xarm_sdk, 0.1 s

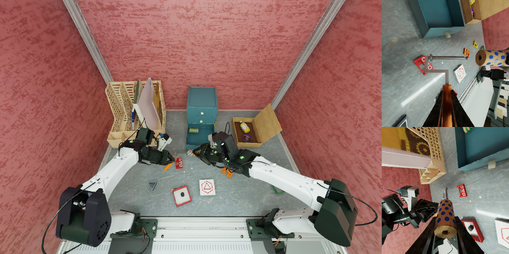R 279 26 187, 38 71 -59, -13 -60 -79, 31. L 269 148 137, 12 -68 -72, -36 -71 61, 16. Camera -47 59 799, 63 -1 -78, 0 -100 1
right.set_servo_cartesian([279.4, 25.7, 187.3, -126.8, -8.0, -22.5])
right.set_gripper_position(283)
left.set_servo_cartesian([268.8, 147.8, 137.4, 139.6, -19.3, -11.0])
left.set_gripper_position(142)

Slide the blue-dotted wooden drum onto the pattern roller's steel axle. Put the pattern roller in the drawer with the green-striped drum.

right.set_servo_cartesian([284.2, 33.4, 176.1, -126.9, -7.4, -22.3])
right.set_gripper_position(0)
left.set_servo_cartesian([268.7, 147.9, 137.3, 139.6, -19.3, -11.0])
left.set_gripper_position(0)
